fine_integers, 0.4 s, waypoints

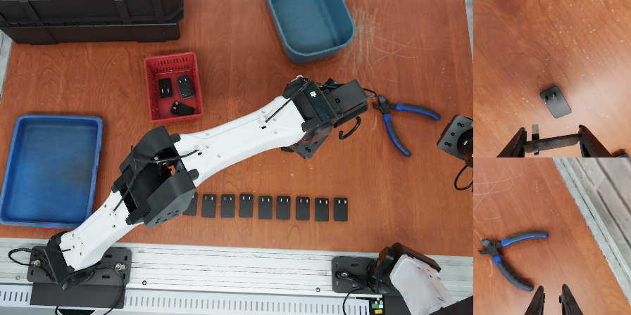R 271 -429 133, 52 -25 -82, -42 -91 1, 18. L 278 -116 67, 24 -1 -97, -57 -81 -14, 50. Camera 8 4 855, 26 -1 -96, 4 -100 2
27067,-42928,13334,28028,-6224,8877,1849,27828,-11622,6696,-29000,9440,-3606,4952

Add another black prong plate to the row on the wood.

26867,-39180,13000,30168,-6243,9193,3810,27580,-11499,7118,-29578,12173,-3763,4306
